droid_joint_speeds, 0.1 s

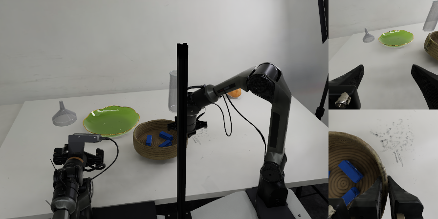R joints 52 95 -55 -36 45 82, 278 -84 80, 47 -6 -88, -9 -100 1, 11. L joints -2 -1 2 -3 23 10, 177 293 128, 94 -2 -33, -7 -99 -12, 100. Camera -665 126 747, 86 -12 -50, -15 -99 -2

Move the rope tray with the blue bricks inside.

[0.15, 0.31, -0.25, -0.08, 0.00, 0.13, 1.00, 0.00, 0.00, 0.00, 0.00, 0.00, 0.00, 0.00]
